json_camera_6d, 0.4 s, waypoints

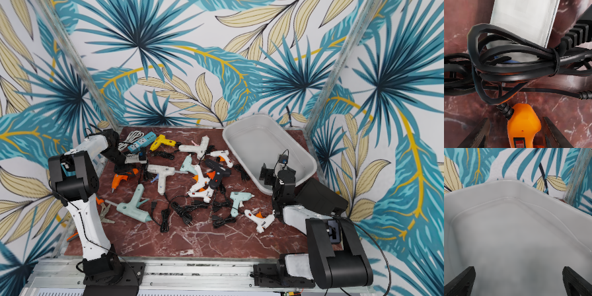R 234 83 832, 10 -54 83, 99 11 -5, 92. L -441 110 935, 24 57 78, 18 77 -62, 51. Camera 832, 1 -62 -78
{"right": {"position": [0.234, 0.083, 0.832], "rotation": [0.060, -0.833, -0.550, 0.993, 0.105, -0.051], "gripper": 0.092}, "left": {"position": [-0.441, 0.110, 0.935], "rotation": [0.954, -0.289, -0.078, 0.181, 0.765, -0.617], "gripper": 0.051}}

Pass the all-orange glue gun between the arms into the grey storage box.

{"right": {"position": [0.234, 0.083, 0.832], "rotation": [0.060, -0.833, -0.550, 0.993, 0.105, -0.051], "gripper": 0.089}, "left": {"position": [-0.440, 0.110, 0.936], "rotation": [0.954, -0.291, -0.077, 0.184, 0.766, -0.616], "gripper": 0.047}}
